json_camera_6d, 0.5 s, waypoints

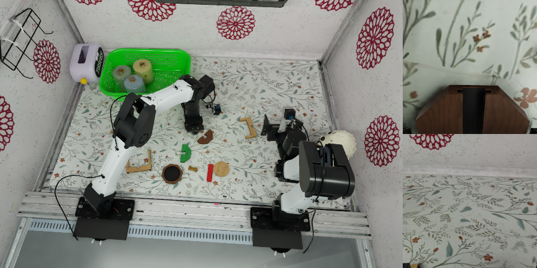R 290 -63 938, 0 -78 62, 100 -1 -1, 93. L -36 -44 1044, -2 48 88, 20 86 -46, 92. Camera 912, 0 -48 -88
{"right": {"position": [0.290, -0.063, 0.938], "rotation": [-0.010, -0.624, -0.782, 1.000, -0.008, -0.006], "gripper": 0.093}, "left": {"position": [-0.036, -0.044, 1.044], "rotation": [0.979, -0.169, 0.111, 0.201, 0.863, -0.464], "gripper": 0.092}}

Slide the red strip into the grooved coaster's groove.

{"right": {"position": [0.279, -0.046, 0.940], "rotation": [0.042, -0.703, -0.710, 0.999, 0.014, 0.046], "gripper": 0.052}, "left": {"position": [-0.036, -0.056, 1.019], "rotation": [0.979, -0.169, 0.112, 0.201, 0.862, -0.465], "gripper": 0.093}}
